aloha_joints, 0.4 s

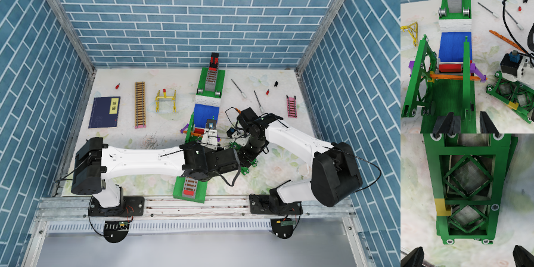R joints 27 77 47 -59 0 -20, 185 -209 72, 0 1 -100, 73 -69 0, 92. L joints -81 96 78 -50 -48 -61, 176 -38 203, 77 -14 -62, -19 -98 -1, 28. Camera -171 13 890, 49 -3 -87, -1 -100 2
[-1.421, 1.670, 1.356, -0.877, -0.833, -1.062, 0.30, 0.473, 1.352, 0.820, -1.023, 0.001, -0.340, 0.99]

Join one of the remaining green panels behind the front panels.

[-1.421, 1.670, 1.356, -0.877, -0.833, -1.062, 0.31, 0.470, 1.372, 0.758, -0.914, -0.001, -0.343, 1.00]
